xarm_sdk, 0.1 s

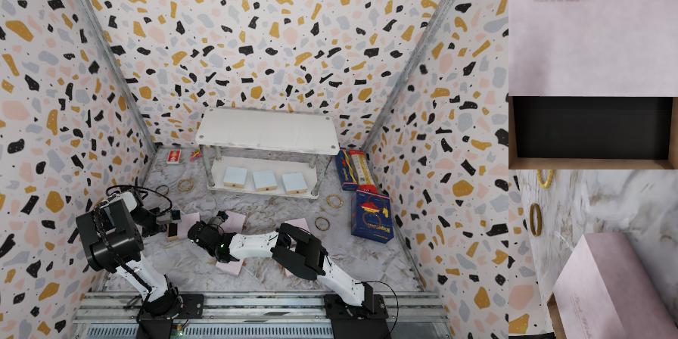R 268 267 47, 64 57 -52, -28 -46 -84, 2. L 269 396 29, 10 -28 -95, -98 -22 -3, 9. Camera -117 52 870, 64 -2 -77, -1 -100 2
right.set_servo_cartesian([268.4, 266.7, 47.3, -121.8, -8.1, -43.4])
right.set_gripper_position(14)
left.set_servo_cartesian([269.3, 395.9, 29.5, -178.0, -17.3, -78.0])
left.set_gripper_position(81)

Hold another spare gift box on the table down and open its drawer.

right.set_servo_cartesian([262.2, 255.9, 20.1, -126.3, -9.6, -42.0])
right.set_gripper_position(26)
left.set_servo_cartesian([254.4, 428.2, 23.5, -180.1, -17.3, -78.3])
left.set_gripper_position(0)
